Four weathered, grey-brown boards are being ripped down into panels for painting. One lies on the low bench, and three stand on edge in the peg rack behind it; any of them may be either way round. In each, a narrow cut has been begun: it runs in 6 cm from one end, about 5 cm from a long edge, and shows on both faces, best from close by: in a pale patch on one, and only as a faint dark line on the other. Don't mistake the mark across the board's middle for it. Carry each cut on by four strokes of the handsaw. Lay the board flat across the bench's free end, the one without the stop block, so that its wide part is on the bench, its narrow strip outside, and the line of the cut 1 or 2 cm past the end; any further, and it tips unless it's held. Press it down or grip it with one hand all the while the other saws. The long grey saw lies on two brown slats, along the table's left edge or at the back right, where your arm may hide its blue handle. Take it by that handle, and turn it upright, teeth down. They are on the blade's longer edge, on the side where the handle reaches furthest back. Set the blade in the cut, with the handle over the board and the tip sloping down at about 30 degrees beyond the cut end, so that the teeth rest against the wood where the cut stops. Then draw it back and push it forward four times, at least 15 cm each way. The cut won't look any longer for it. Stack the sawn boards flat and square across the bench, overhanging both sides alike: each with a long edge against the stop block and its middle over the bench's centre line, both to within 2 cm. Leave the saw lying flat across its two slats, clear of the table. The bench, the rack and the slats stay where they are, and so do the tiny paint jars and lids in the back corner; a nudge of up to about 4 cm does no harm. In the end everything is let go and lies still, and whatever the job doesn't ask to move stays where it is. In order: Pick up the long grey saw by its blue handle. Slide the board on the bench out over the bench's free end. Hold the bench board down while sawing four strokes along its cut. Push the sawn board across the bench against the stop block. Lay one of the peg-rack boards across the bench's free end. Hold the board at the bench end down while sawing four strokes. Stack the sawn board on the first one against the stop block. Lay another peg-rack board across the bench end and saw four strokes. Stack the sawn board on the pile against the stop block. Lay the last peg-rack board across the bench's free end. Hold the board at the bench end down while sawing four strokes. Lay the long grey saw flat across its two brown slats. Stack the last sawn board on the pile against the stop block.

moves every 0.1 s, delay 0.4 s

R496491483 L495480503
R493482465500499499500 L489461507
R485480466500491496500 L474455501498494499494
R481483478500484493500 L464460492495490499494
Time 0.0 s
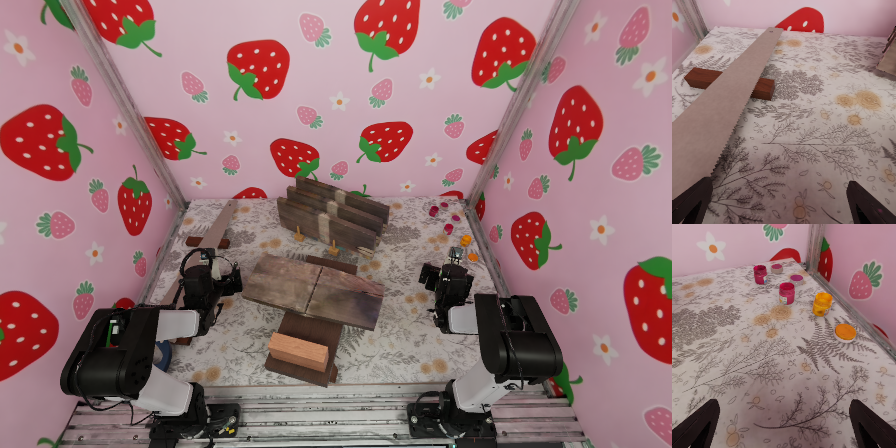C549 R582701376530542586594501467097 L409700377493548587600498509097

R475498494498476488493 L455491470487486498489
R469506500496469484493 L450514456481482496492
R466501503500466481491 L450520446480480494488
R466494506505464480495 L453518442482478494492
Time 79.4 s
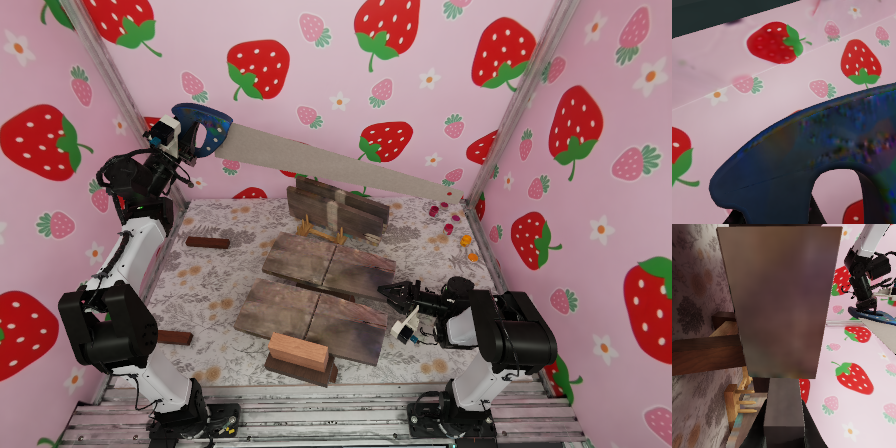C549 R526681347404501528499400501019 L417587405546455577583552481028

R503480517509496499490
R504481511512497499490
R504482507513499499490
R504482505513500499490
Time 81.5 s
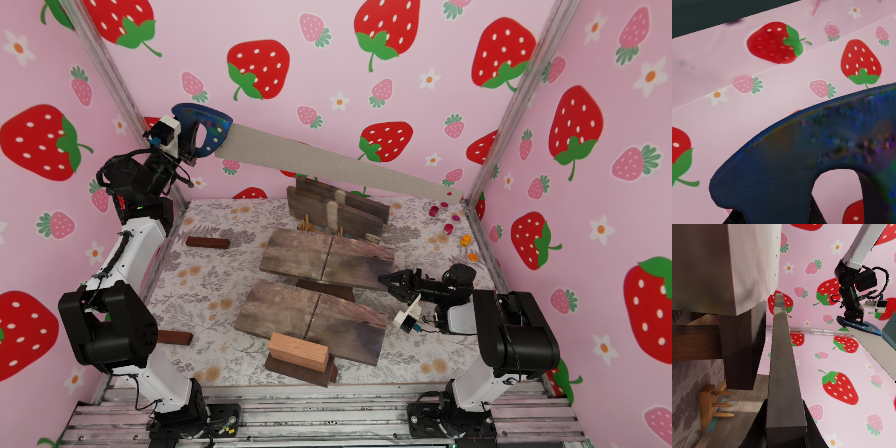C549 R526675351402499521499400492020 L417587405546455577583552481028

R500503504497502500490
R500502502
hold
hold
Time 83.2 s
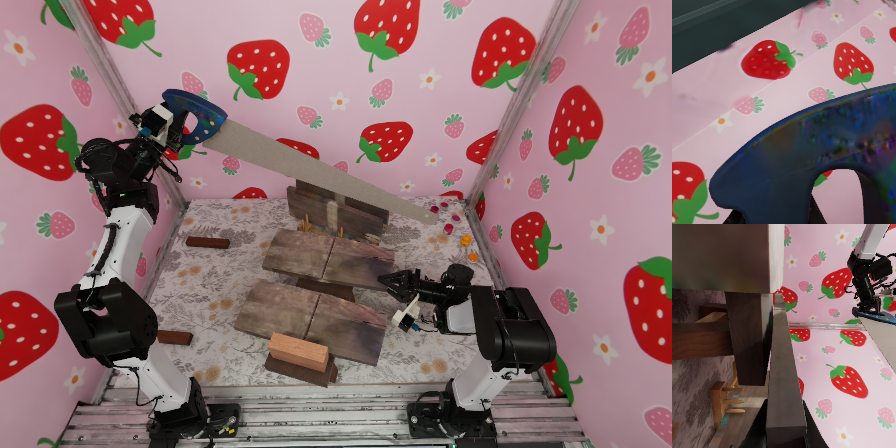C549 R526678353403501524499400497020 L416579404555458572572568485028

R500515492494499501490 L522514505498502510490
R500517492494499501490 L524509502499502510490
R500516492494499501490 L523504498500501510490
R500516492492500500490 L522500496501501510490
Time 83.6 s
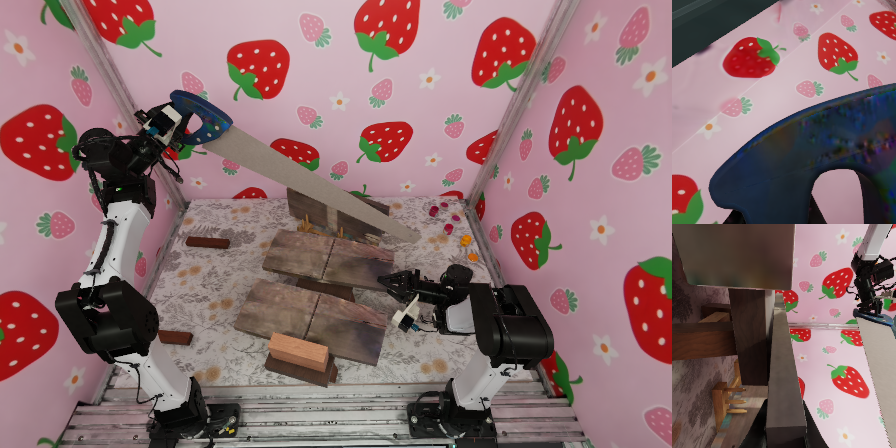C549 R526679353403501524499400497020 L419580406560465572563576484028

R500515492491500500490 L515500496501500507490
R500516492491500500490 L508500497500500505490
R500515492490500501490 L502501498
R500515493490500501490
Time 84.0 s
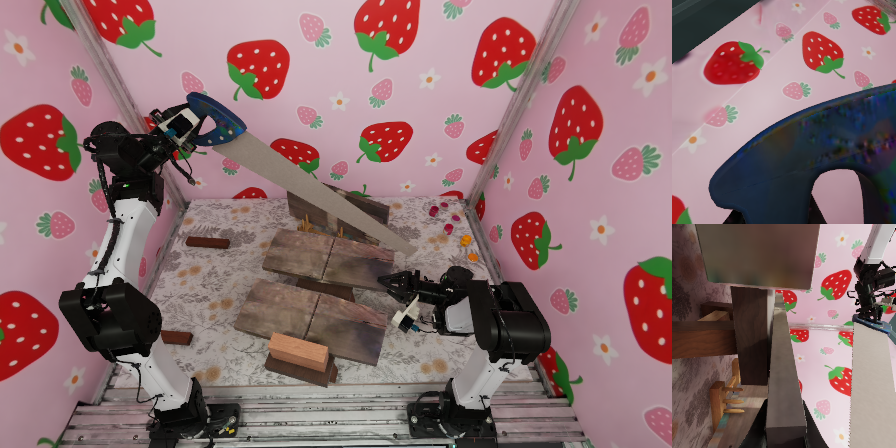C549 R526679353403500524499400495020 L426582406564471571556581483028

R500514494491500501490
R500511496492499501490
R500509497493499500490
R500507498495499500490
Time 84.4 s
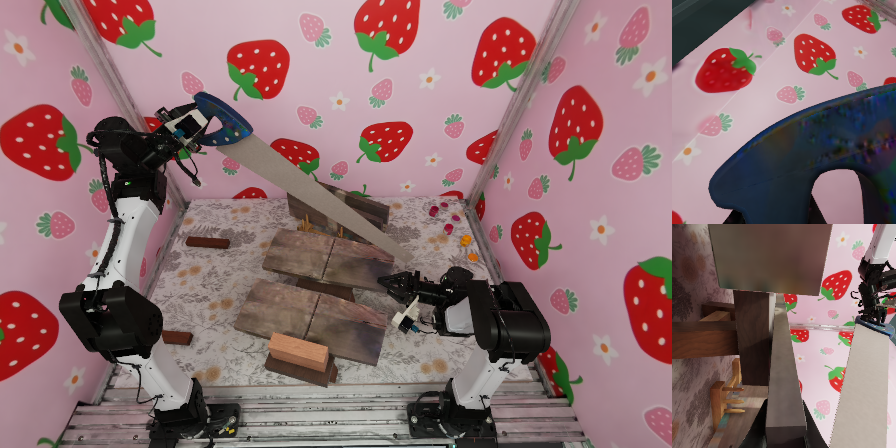C549 R526680352403500524499400495020 L429581405565473571552584483028

R500506498496499500490 L500499498
R500506498496499500490 L500498498
R500506498496499500490
R500506498496499500490
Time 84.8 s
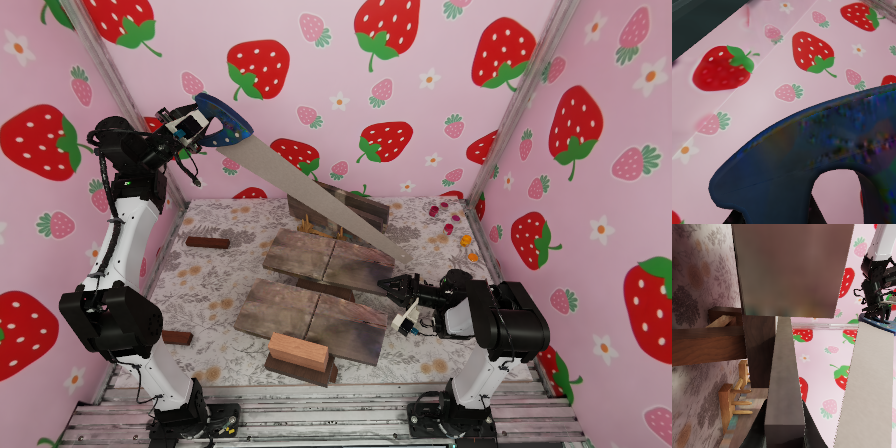C549 R526681351403501524499400499019 L429582406565474571552584483028

R500505498497500500490
R500505498
R500505498
R500505498
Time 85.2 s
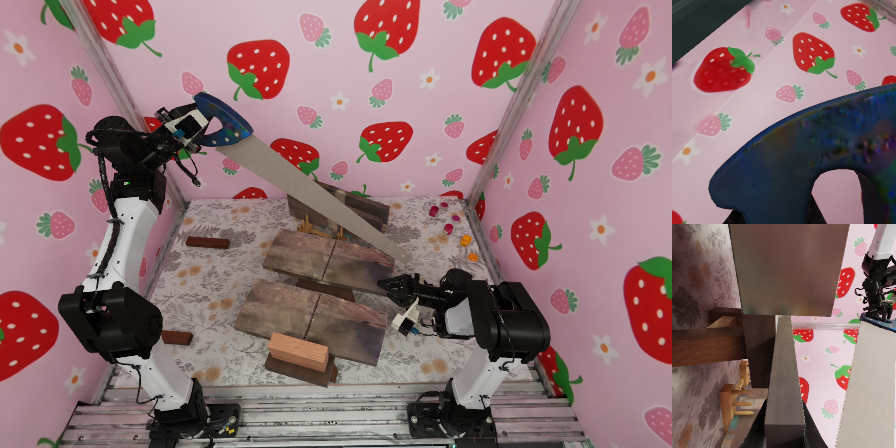C549 R526681351403501524499400500019 L429582405565474571551584483028

R500505498
R500505498
R500505498 L500508500501501500490
R500505498 L500515501
R500505498 L500522501502501500490
R500505498 L499526502502502500490
R500505498 L502523498503502500490
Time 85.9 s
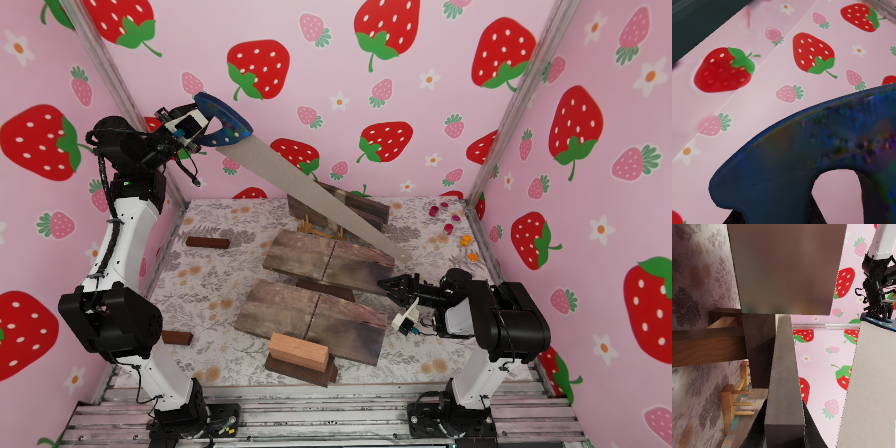C549 R526681351403501524499400500019 L429581405565474571551584483028

R500505498 L506518494504502500490
R500505498 L511514488504501501490
R500505498 L514511485505501502490
R500505498 L517510485505501503490
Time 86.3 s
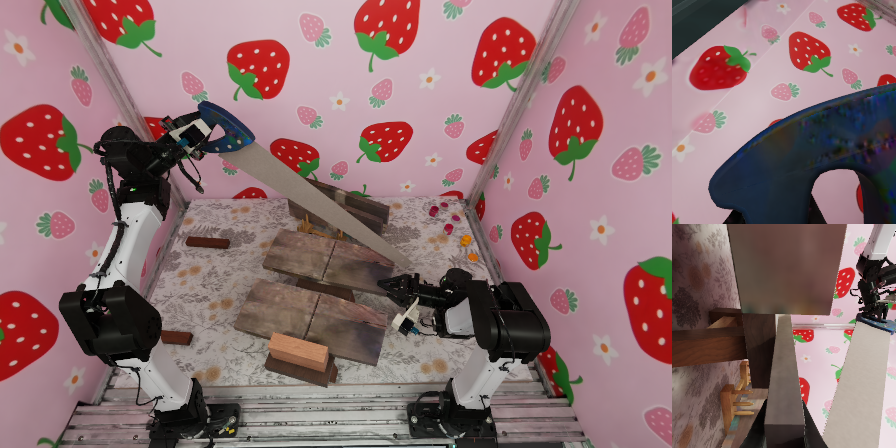C549 R526681351403501524499400500019 L429587405566473570552584483028

R500505498 L518512486504501503490
R500505498 L517515489503501503490
R500505498 L515517490
R500505498 L515517491
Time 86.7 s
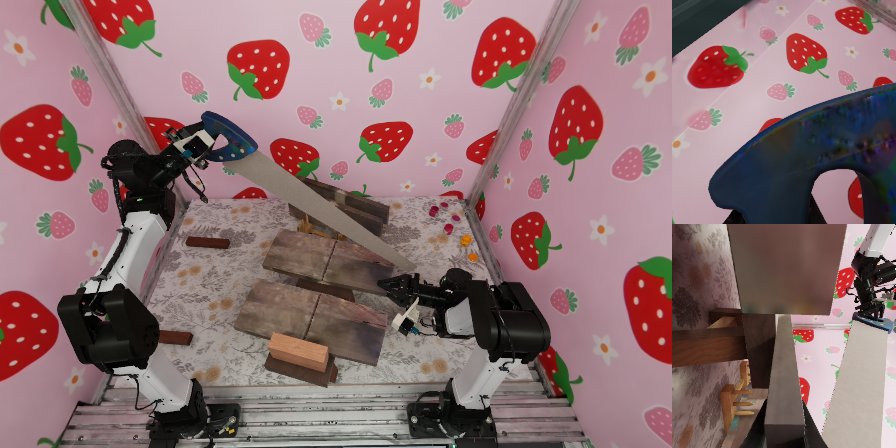C549 R526681351403501524499400500019 L431591402566471570553583484028

R500505498 L516517490
R500505498 L516517489
R500505498 L517517489499502500490
R500505498 L517518489
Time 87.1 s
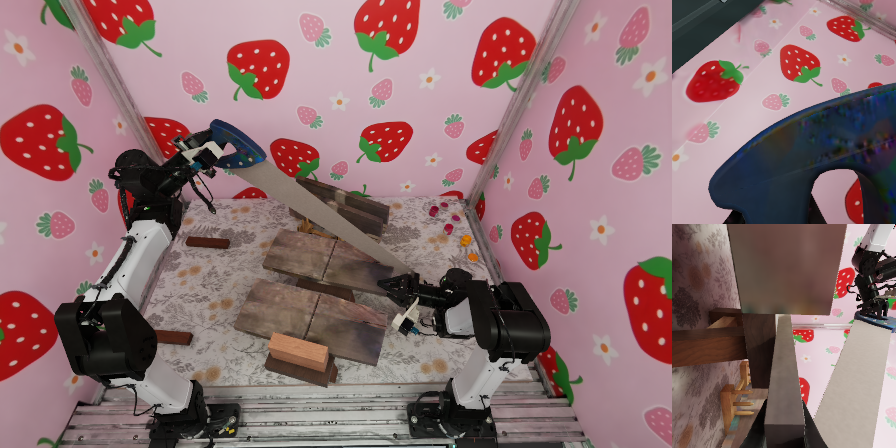C549 R526681351403501524499400500019 L436593398567470568551585486028

R500505498 L518519489498503500490
R500505498 L520522491497503500490
R500505498 L521522492497504500490
R500505498 L523525499498504500490
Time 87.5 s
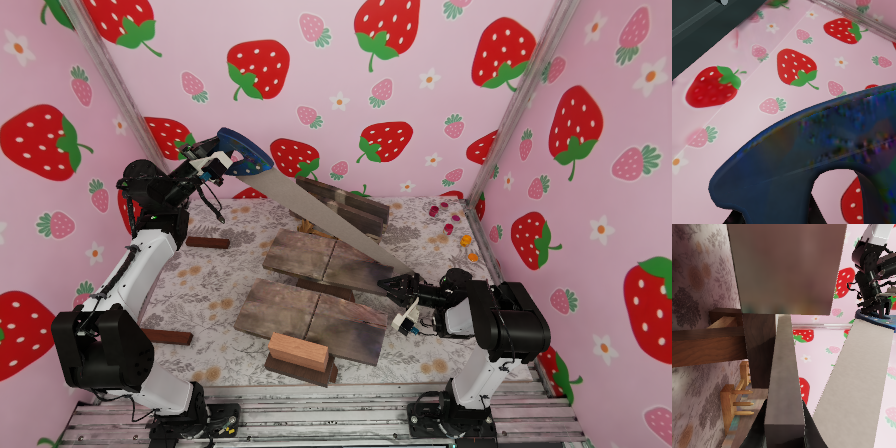C549 R526681351403501524499400500019 L440595393567469568551585489028

R500505498 L524529505498504500490
R500505498 L525531510499502501490
R500505498 L524535515501500502490
R500505498 L521536515
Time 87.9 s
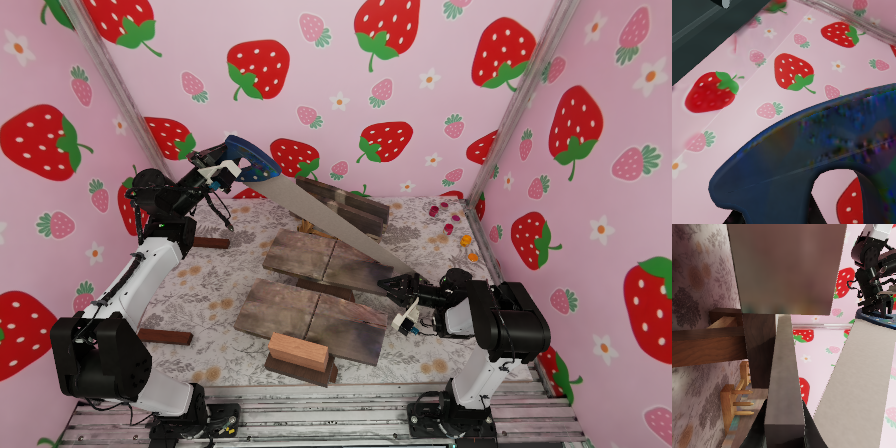C549 R526681351403501524499400500019 L445597390567468567551586490028

R500505498 L517534514498499501490
R500505498 L501520514499497500490
R500505498 L487506514501496499490
R500505498 L471497519500495500490
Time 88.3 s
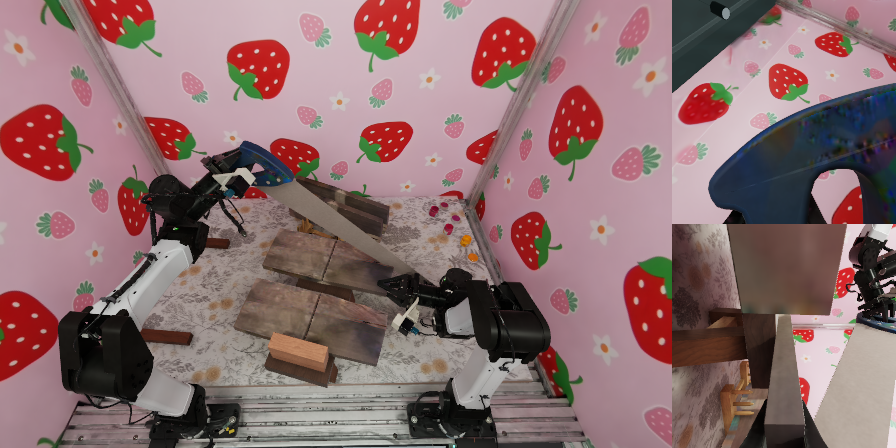C549 R526681351403501524499400500019 L452601390569467564550586491028

R500505498 L458491524499495500490
R500505498 L448484528498495500490
R500505498 L445484529498496500490
R500505498 L445486530497496500490
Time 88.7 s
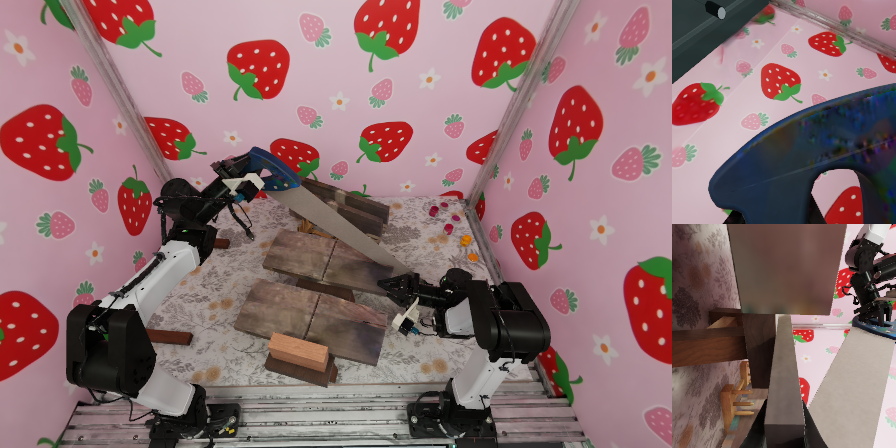C549 R526681351403501524499400500019 L454604391570468564549587490028

R500505498 L445489531496496500490
R500505498 L446492531494496500490
R500505498 L447494530494497499490
R500505498 L459501526493499498490
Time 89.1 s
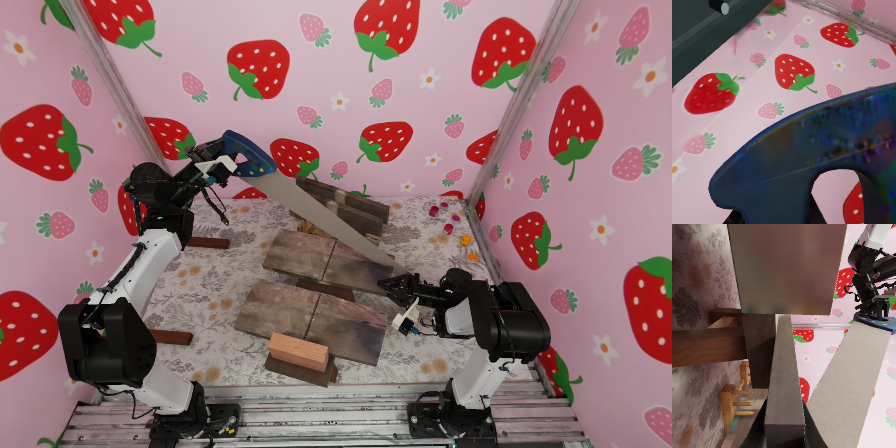C549 R526681351403501524499400500019 L440595395568468565549587491028

R500505498 L470508522492502497490
R500505498 L483516519492502497490
R500505498 L490519517492502498490
R500505498 L494521516492501498490
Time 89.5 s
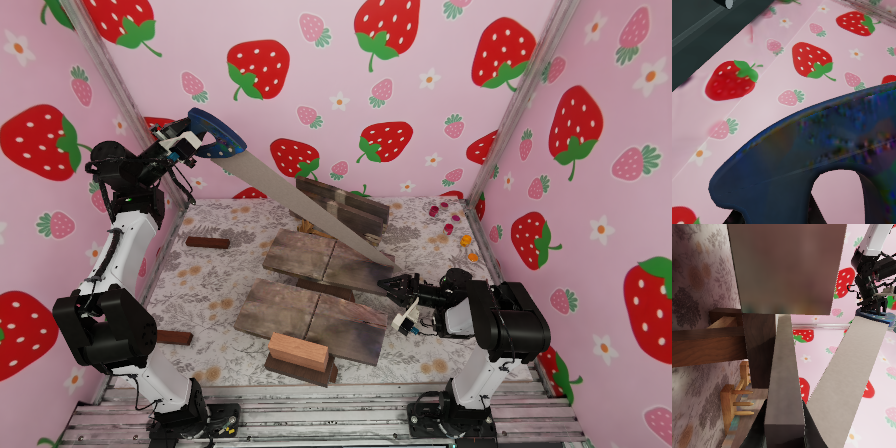C549 R526681351403501524499400500019 L424585400567468567550586491028

R500505498 L495521515493501498490
R500505498 L495522516492501498490
R500505498 L495522516492501498490
R500505498 L495521515493501498490
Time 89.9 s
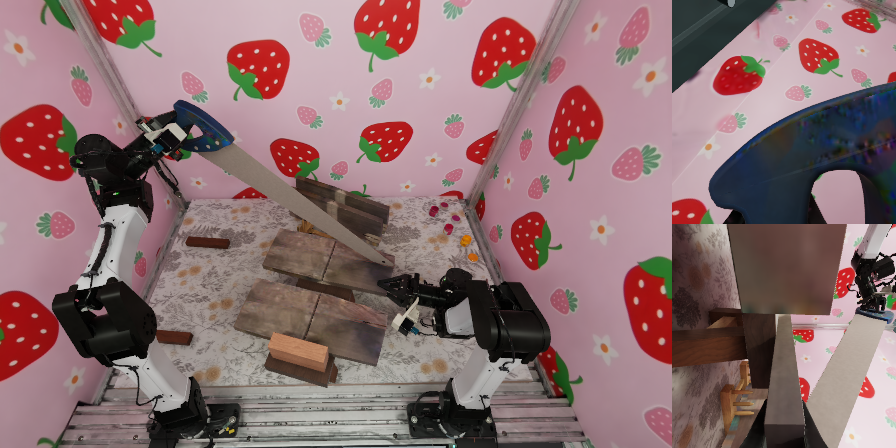C549 R526681351403501524499400500019 L419583401567468567550586491028

R500505498 L497516511494501499490
R500505498 L500509504496502500490
R500505498 L503504499
R500505498 L504501497
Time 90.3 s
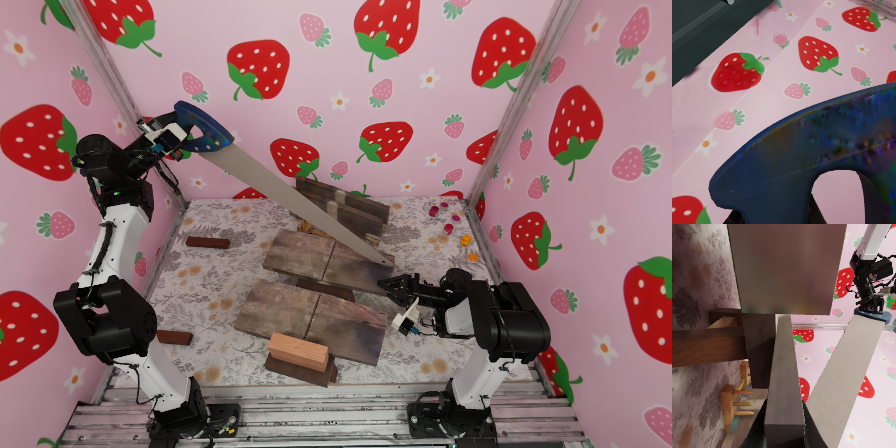C549 R526681351403501524499400500019 L418585404567469568551585489028

R500505498 L503500498
R500505498 L503500498
R500505498 L503500498
R500505498 L503500498
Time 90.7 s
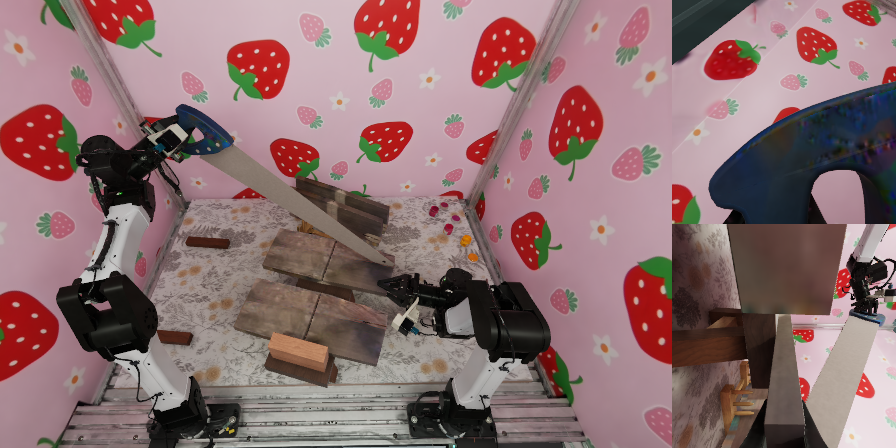C549 R526681351403501524499400500019 L417588406566470569552584486028

R500505498 L503500498
R500505498 L503500498
R500505498 L502500498
R500505498 L502501498
R500505498 L501501498
R500505498 L501500498
R500505498 L501500499
R500505498
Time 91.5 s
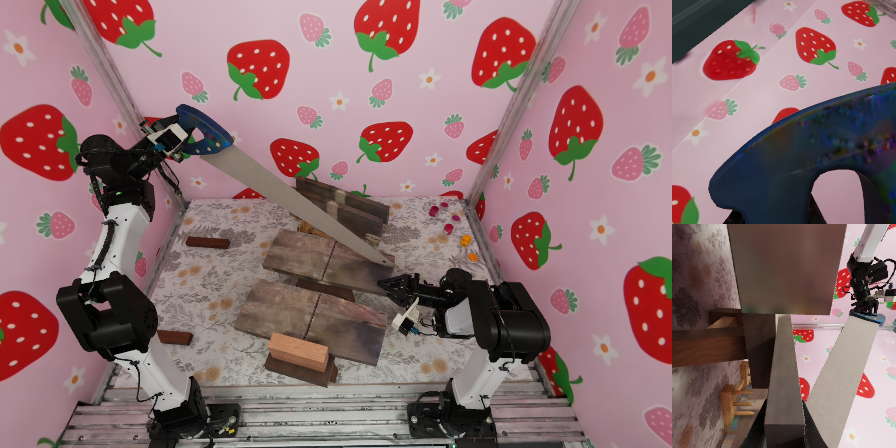C549 R526681351403501524499400500019 L417588406566471569552584485028

R500505498 L510504495502502502490
R500505498 L518507490503503504490
R500505498 L532516485504503504490
R500505498 L547519479505504504490
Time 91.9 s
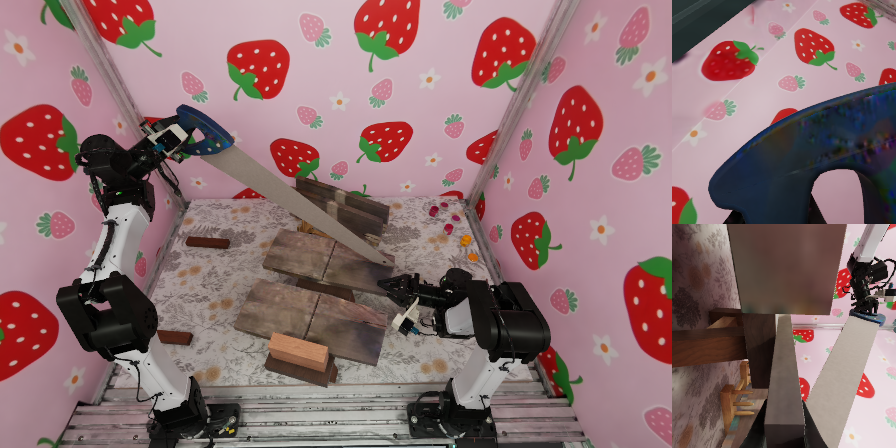C549 R526681351403501524499400500019 L417588406567471569552584485028

R500505498 L556516474509503504490
R500505498 L555510472512500504490
R500505498 L549508474513497502490
R500505498 L545508477513495501490
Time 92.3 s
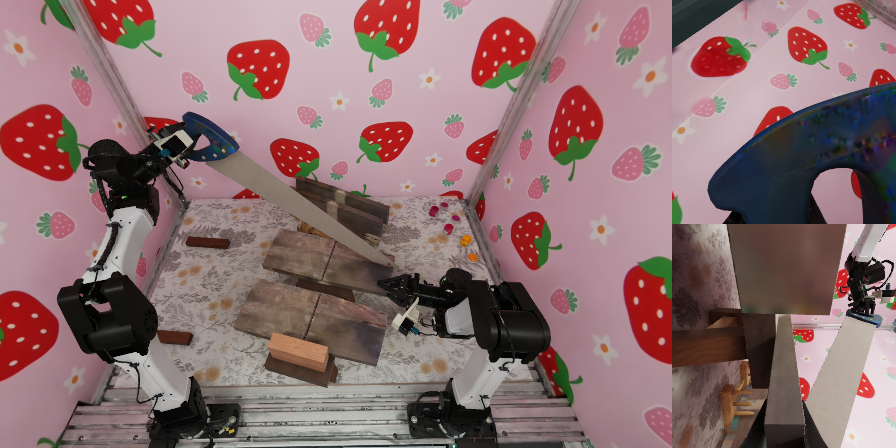C549 R526681351403501524499400500019 L421594405569474568551583480028

R500505498 L541507481513493500490
R500505498 L538507483513492499490
R500505498 L525500486514491499490
R500505498 L514492489515489498490
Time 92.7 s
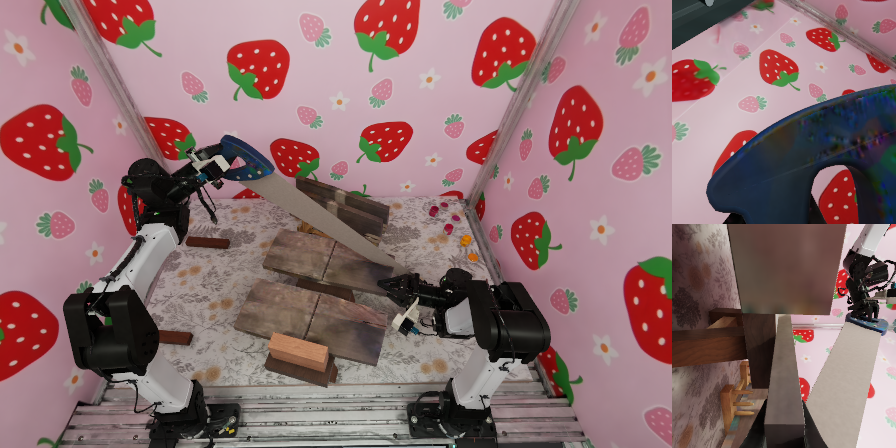C549 R526681351403501524499400500019 L442603397575475561548585476028

R500505498 L492480497515487498490
R500505498 L476472502514486498490
R500505498 L458464509512486499490
R500505498 L445457514511485499490
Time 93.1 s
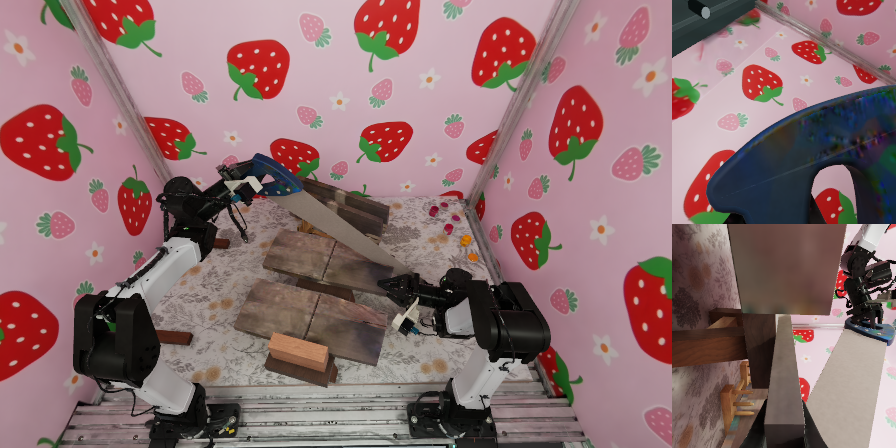C549 R526681351403501524499400500019 L457611392577474558546586477027

R500505498 L435451518511486500490
R500505498 L434454521509486500490
R500505498 L435459525508486500490
R500505498 L435466529505486499490
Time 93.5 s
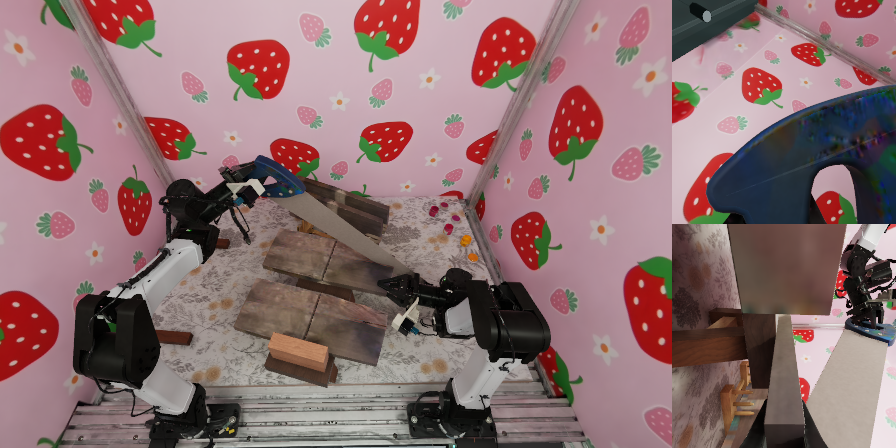C549 R526681351403501524499400500019 L455609392577473558546586478027

R500505498 L436470530504486499490
R500505498 L437470529505487499490
R500505498 L447475524505488499490
R500505498 L458480520505489499490
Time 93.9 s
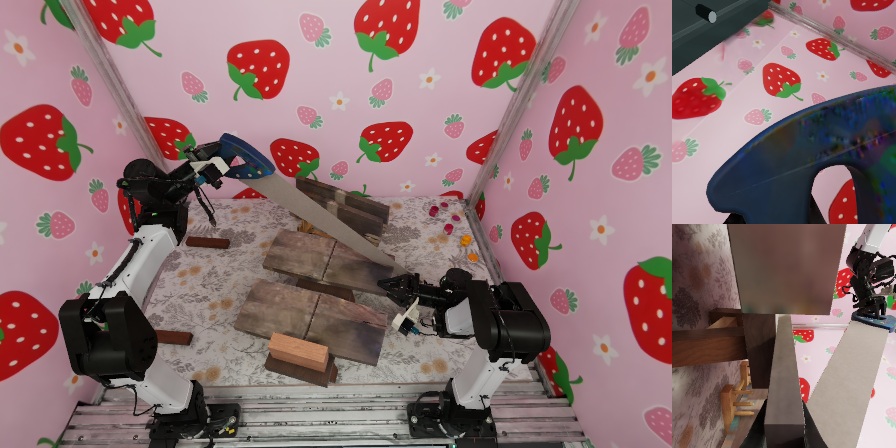C549 R526681351403501524499400500019 L439597395576473559546587480027

R500505498 L479492513505491499490
R500505498 L496501508505492500490
R500505498 L515511501506493500490
R500505498 L528518496507493500490
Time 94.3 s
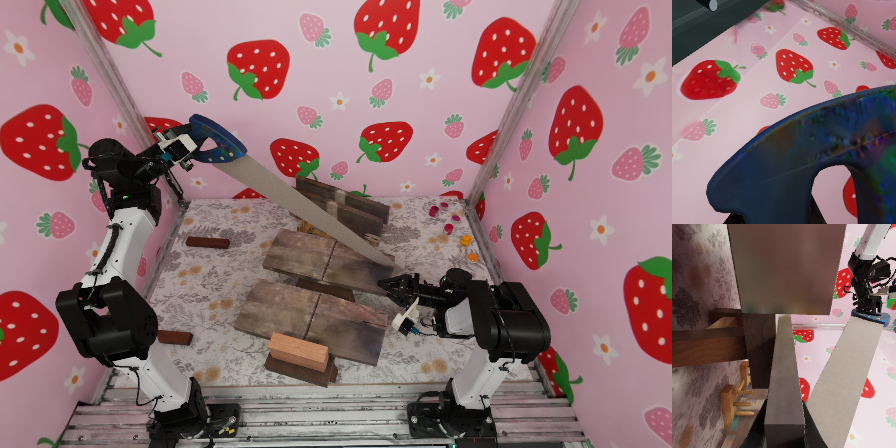C549 R526681351403501524499400500019 L424590401575475561547586477027

R500505498 L541516487511493501490
R500505498 L546506480515493502490
R500505498 L545501476517493502490
R500505498 L542501477517492501490
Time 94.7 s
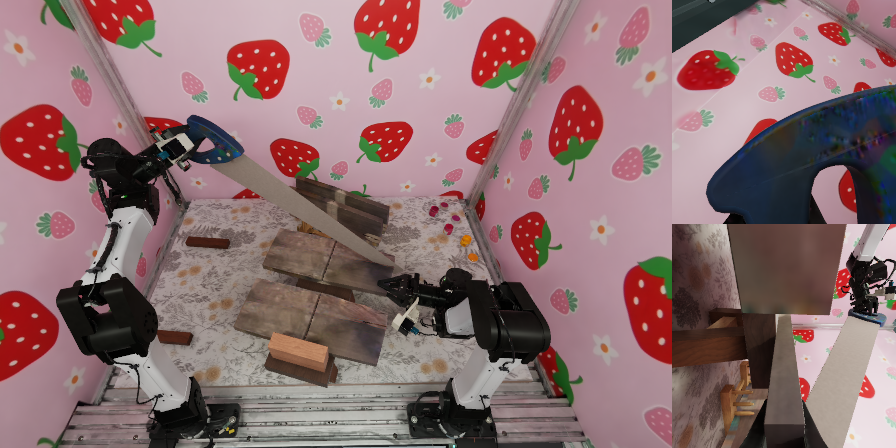C549 R526681351403501524499400500019 L425595403574477563548584474027

R500505498 L538503481516491500490
R500505498 L535505484515490499490
R500505498 L523498488515488498490
R500505498 L512490491515487498490
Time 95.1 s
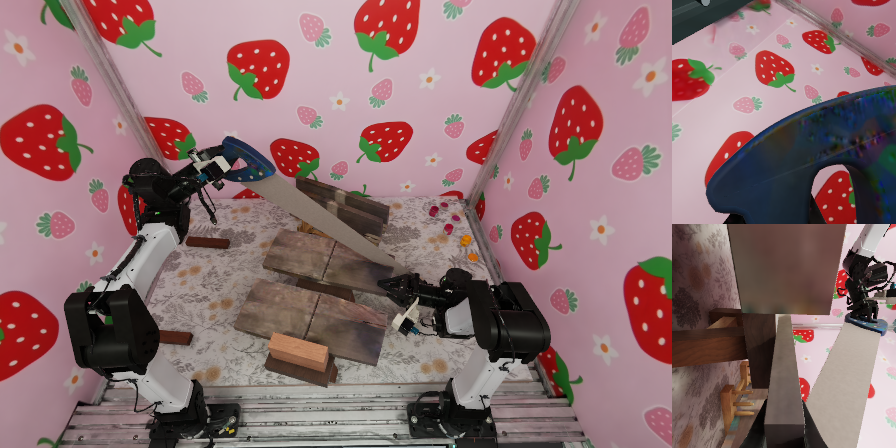C549 R526681351403501524499400500019 L442604397577476560547584474028

R500505498 L490478499515485498490
R500505498 L473469504515484498490
R500505498 L455461511514484498490
R500505498 L441454516513483498490
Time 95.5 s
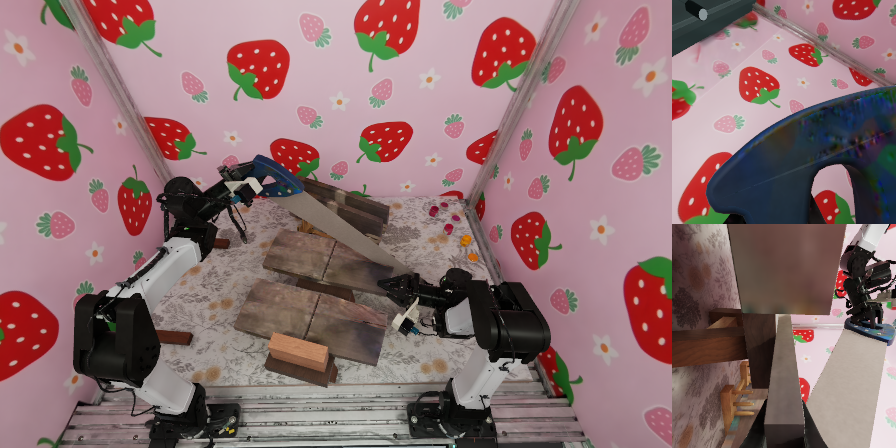C549 R526681351403501524499400500019 L458611391578475557545586476027

R500505498 L433448519512484499490
R500505498 L431451523511484499490
R500505498 L432456527509484499490
R500505498 L433463530507485499490
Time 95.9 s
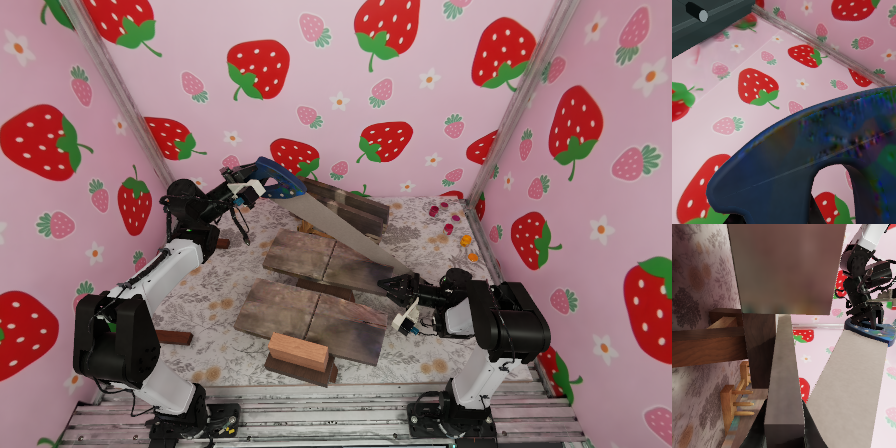C549 R526681351403501524499400500019 L456610391578474557545586476027

R500505498 L434467531506485499490
R500505498 L435467529506486499490
R500505498 L445476525504486497490
R500505498 L454484522502487495490
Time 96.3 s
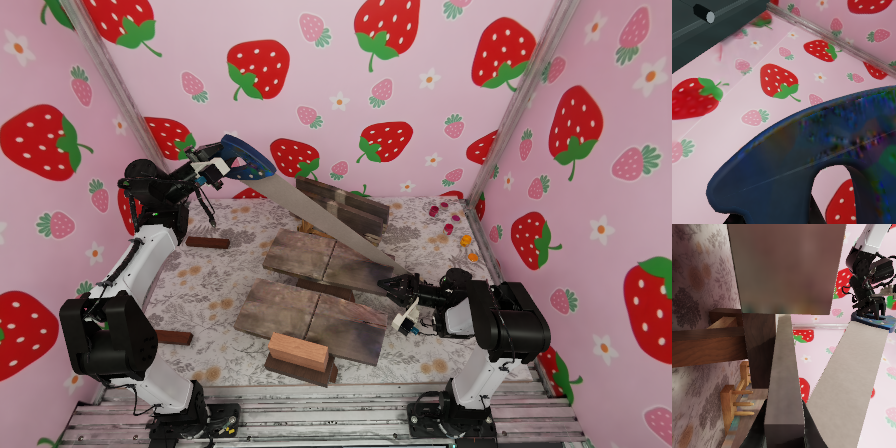C549 R526681351403501524499400500019 L440598395577474558545587479027

R500505498 L468490518503488496490
R500505498 L477491515505488496490
R500505498 L482491513506489497490
R500505498 L484490511506489497490
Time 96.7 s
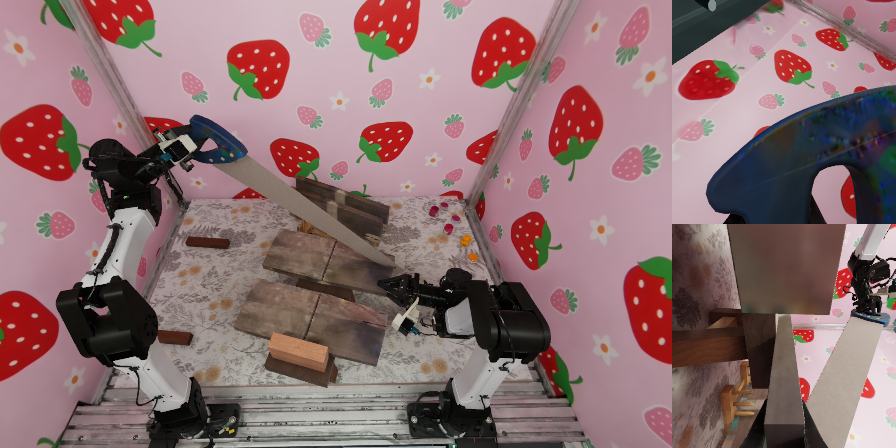C549 R526681351403501524499400500019 L425591401576476561547585476027

R500505498 L484490511506489497490
R500505498 L484490511506489497490
R500505498 L484490511506489497490
R500505498 L484490510506489497490
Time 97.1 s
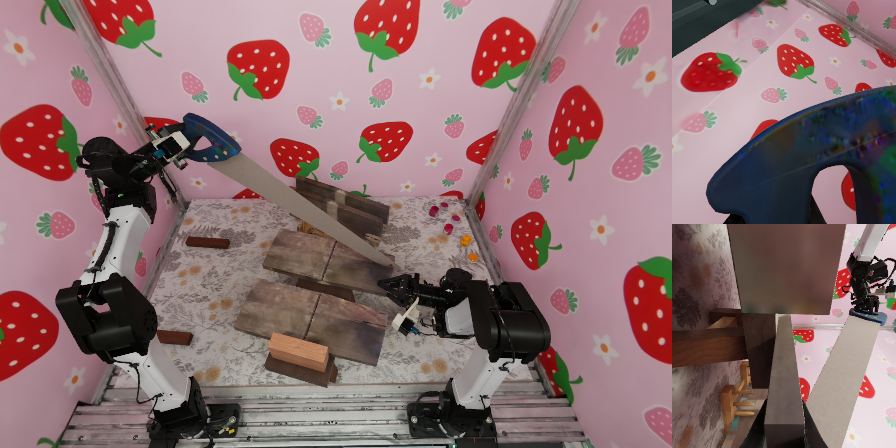C549 R526681351403501524499400500019 L422591402575476562547585475027

R500505498 L485489509507489497490
R500505498 L486488507507489498490
R500505498 L487487506507489498490
R500505498 L487488507506490498490
R500505498 L488489506506490498490
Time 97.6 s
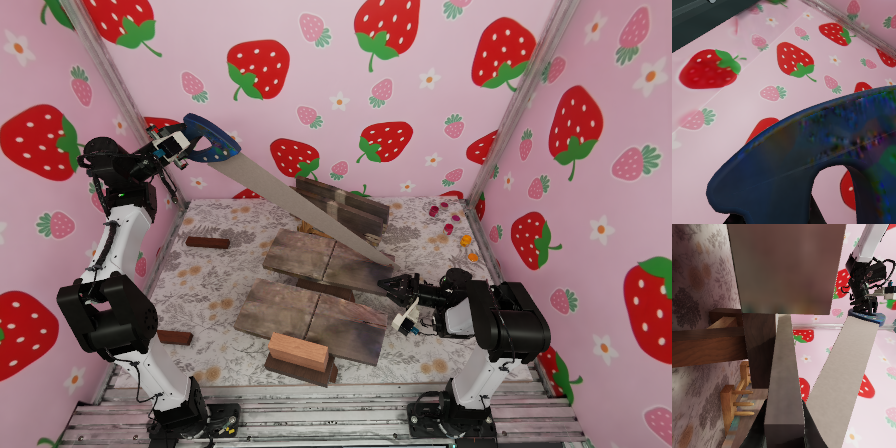C549 R526681351403501524499400500019 L421592403575476562548584474027

R500505498 L489490506505491498490
R500505498 L491493506503493498490
R500505498 L494496504502495498490
R500505498 L497498502500497499490
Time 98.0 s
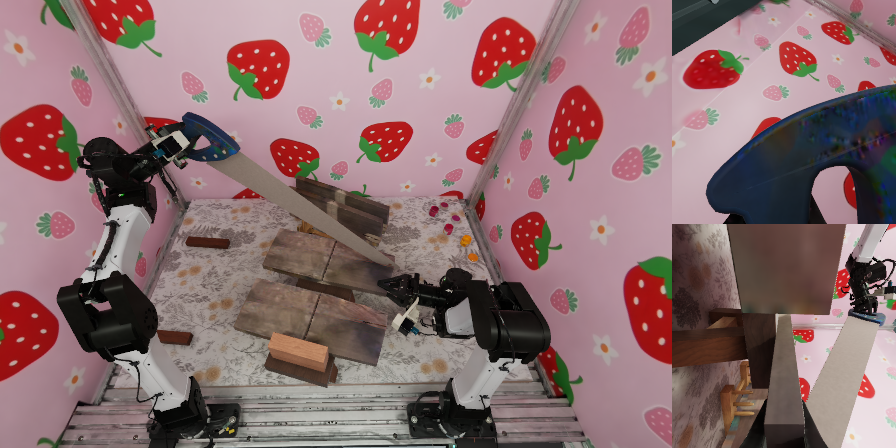C549 R526681351403501524499400500019 L421591403574475563548584477028

R500505498
R500505498 L502503500
R500505498 L504504498497503500490
R500505498 L505504497497504500490
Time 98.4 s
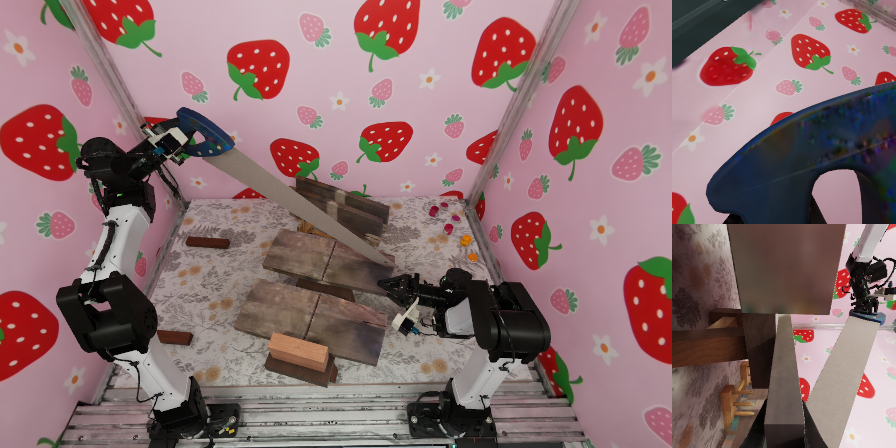C549 R526681351403501524499400500019 L418589405568471567551585485028

R500505498 L505505498497504500490
R500505498 L505504497497504500490
R500505498 L505504498497504500490
R500505498 L505504498497504500490
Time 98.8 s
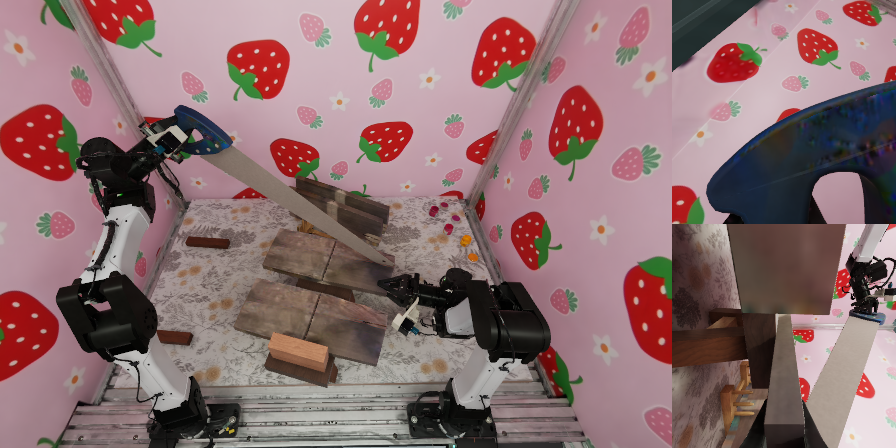C549 R526681351403501524499400500019 L417588405566469569552585488028

R500505498 L505504498497504500490
R500505498 L505496497505494503490
R500505498 L506487496512484507490
R500505498 L522496491512486506490
R500505498 L537503485513489506490
R500505498 L549511480512494506490
R500505498 L552515479511497506490
R500505498 L551516478511498505490
R500505498 L551515475511499505490
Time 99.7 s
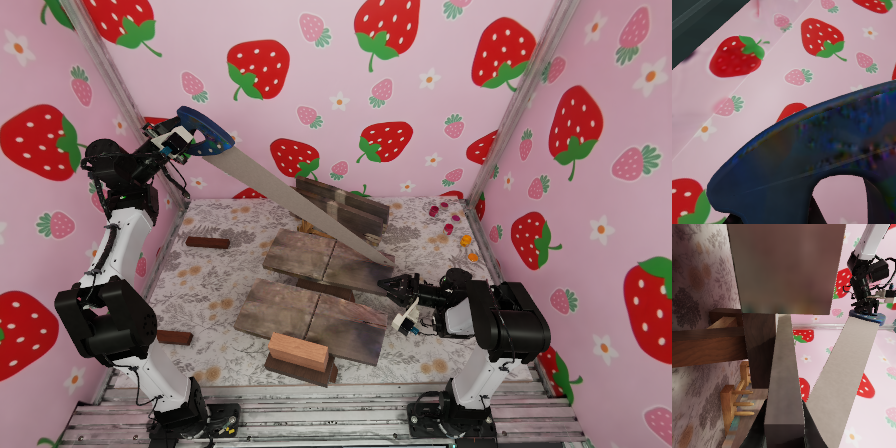C549 R526681351403501524499400500019 L419589405561469573553585493028

R500505498 L550513474512499504490
R500505498 L549511474512499503490
R500505498 L537505477512498503490
R500505498 L528501480512498502490
